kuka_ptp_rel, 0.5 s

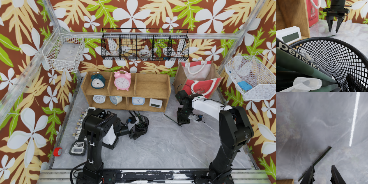R joints 19 106 72 -54 -3 116, 315 -182 37, 0 7 -100, -99 11 1, 30. L joints -20 117 20 81 48 12, 282 66 47, 34 -92 -19, -94 -35 1, 83. Camera -124 97 872, 64 -1 -77, 0 -100 1

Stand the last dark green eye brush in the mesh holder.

R: PTP_REL {A1 -0.03, A2 1.33, A3 -1.88, A4 3.18, A5 0.00, A6 -0.03}
L: GRIP(77.5)
